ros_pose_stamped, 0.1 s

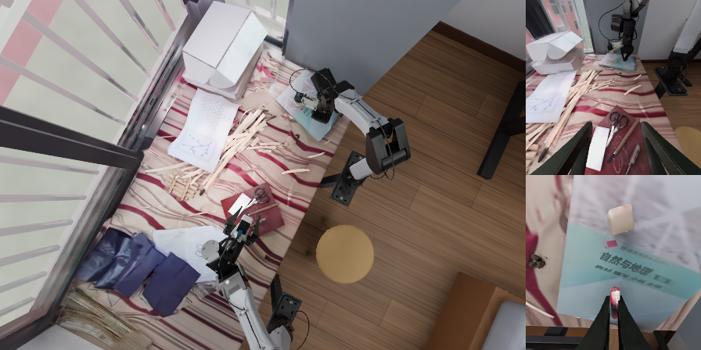R 227 -477 39, 5 -1 -100, 6 -100 1, 11. L 292 -19 185, 0 -92 -38, -100 1 0, 65. Camera 284 -99 1127, 3 -6 -100, -89 -45 0
right_pose: {position: {x: 0.2269, y: -0.4771, z: 0.0394}, orientation: {x: 0.999, y: 0.032, z: 0.023, w: 0.003}}
right_gripper: {position: 0.0111}
left_pose: {position: {x: 0.2916, y: -0.0193, z: 0.1853}, orientation: {x: 0.585, y: -0.591, z: 0.393, w: 0.393}}
left_gripper: {position: 0.0650}

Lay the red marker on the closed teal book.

right_pose: {position: {x: 0.2165, y: -0.4777, z: 0.0279}, orientation: {x: 1.000, y: 0.031, z: 0.003, w: 0.003}}
right_gripper: {position: 0.0250}
left_pose: {position: {x: 0.2916, y: -0.0193, z: 0.1851}, orientation: {x: 0.585, y: -0.591, z: 0.393, w: 0.393}}
left_gripper: {position: 0.0653}
